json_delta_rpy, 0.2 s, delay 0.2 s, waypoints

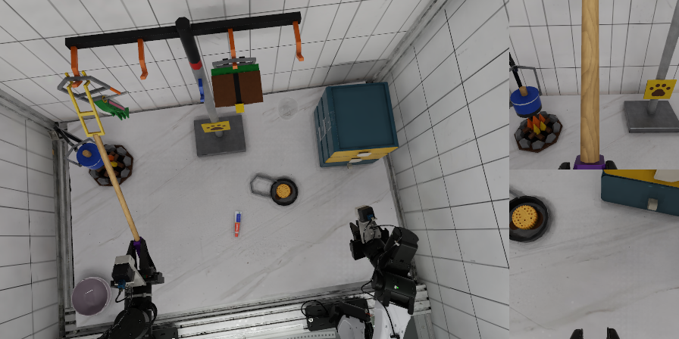R 268 -363 192, 63 12 -77, 18 -98 -1, 16. L 297 195 352, 98 -1 -22, -1 -100 -1, 20. Camera 283 -74 1164, 19 -3 -98, -14 -99 0

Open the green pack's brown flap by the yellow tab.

{"right": {"position": {"x": 0.0, "y": -0.2, "z": 0.2}, "rotation": {"roll": 0.2, "pitch": 0.6, "yaw": -0.5}}, "left": {"position": {"x": -3.7, "y": 2.5, "z": -14.0}, "rotation": {"roll": 1.2, "pitch": 0.9, "yaw": 0.5}, "grip": 0.10}}
